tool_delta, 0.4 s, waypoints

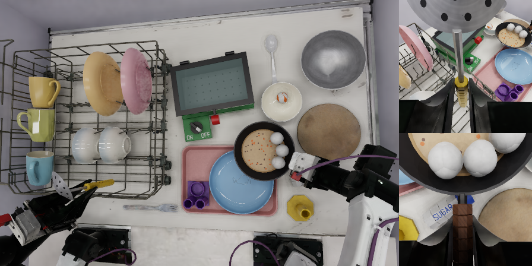R 143 784 -31, -63 72 29, 35 -7 93, 19. L -363 545 -75, 70 13 71, 71 1 -70, 16. Camera 876, -19 98 8, 98 19 0

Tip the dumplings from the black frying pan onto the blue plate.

R498485502506497503481 L500500500500500500484
